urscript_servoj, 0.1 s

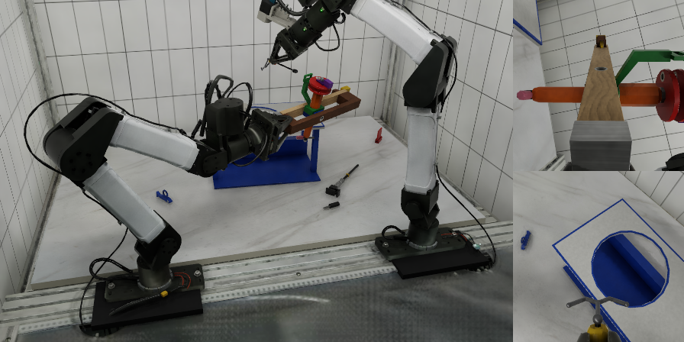R joints 42 97 125 -72 0 -7, 311 -29 377, 53 48 -70, 73 -68 8, 11. L joints -64 60 27 34 -6 -75, 175 -21 263, 52 -85 0, -21 -12 97, 24. Camera -759 259 685, 85 -19 -49, -22 -98 0
servoj([0.7309, 1.6896, 2.1760, -1.2532, -0.0035, -0.1260]) # right
rq_move(225) # right
servoj([-1.1167, 1.0552, 0.4680, 0.5950, -0.1086, -1.3159]) # left
rq_move(188) # left

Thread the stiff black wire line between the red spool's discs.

servoj([0.7339, 1.6331, 2.1029, -1.2217, -0.0130, -0.1270]) # right
rq_move(255) # right
rq_move(255) # left
